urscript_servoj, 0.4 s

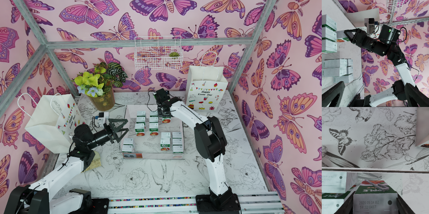R joints 30 121 100 -43 17 27, 465 -88 117, 51 -3 -86, -2 -100 2, 50. L joints -12 64 26 35 47 -78, 293 115 253, 51 -86 -5, -11 -12 99, 92. Camera -133 -40 919, 62 -1 -78, -3 -100 -1
servoj([0.5252, 2.1076, 1.7443, -0.7421, 0.2890, 0.4727]) # right
rq_move(117) # right
servoj([-0.2109, 1.1243, 0.4566, 0.6046, 0.8173, -1.3619]) # left
rq_move(2) # left

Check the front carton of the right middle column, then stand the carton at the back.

servoj([0.5134, 2.1862, 1.7312, -0.6296, 0.3278, 0.4518]) # right
rq_move(147) # right
servoj([-0.2083, 1.1203, 0.4306, 0.5665, 0.8243, -1.6306]) # left
rq_move(1) # left
